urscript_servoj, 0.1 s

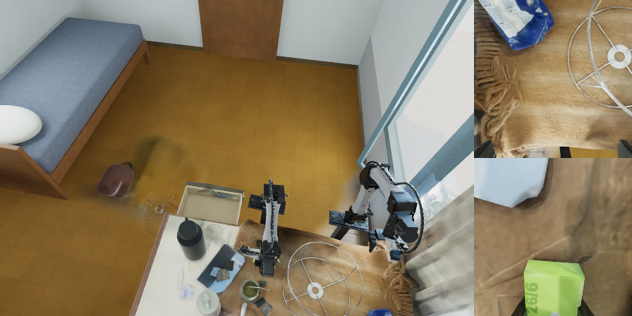R joints 8 112 76 -58 9 104, 334 -212 24, -6 -17 -98, -99 11 4, 34. L joints 13 76 97 -84 6 12, 271 275 305, 47 0 -88, 0 -100 -1, 93. Camera 787 -227 1500, -58 -13 -81, -22 97 0
servoj([0.1356, 1.9584, 1.3228, -1.0145, 0.1612, 1.8216]) # right
rq_move(162) # right
servoj([0.2288, 1.3223, 1.6989, -1.4622, 0.1013, 0.2051]) # left
rq_move(0) # left

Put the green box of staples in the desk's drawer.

servoj([0.0956, 1.8054, 1.2888, -1.0886, 0.1731, 1.7698]) # right
rq_move(174) # right
